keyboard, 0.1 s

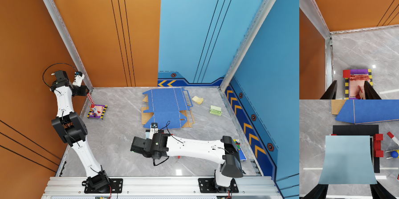R 8 719 297, -4 87 50, 100 5 -1, 69. L -443 663 653, 12 74 66, 99 -2 -16, 43. Camera 875, -1 76 65, 100 1 0

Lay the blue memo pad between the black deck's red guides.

R> x2 L> x1
